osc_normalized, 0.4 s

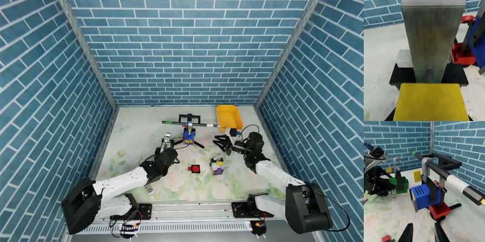R 292 -131 210, 44 89 -11, 90 -45 0, 27. L 281 132 137, 86 -6 -50, -11 -99 -8, 54. Camera -127 61 877, 64 -2 -77, -2 -100 1

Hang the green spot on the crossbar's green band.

[0.000, 0.000, 0.000, 0.000, 0.000, 0.000, 0.42, 0.003, -0.003, 0.008, -0.009, -0.004, -0.003, 0.72]
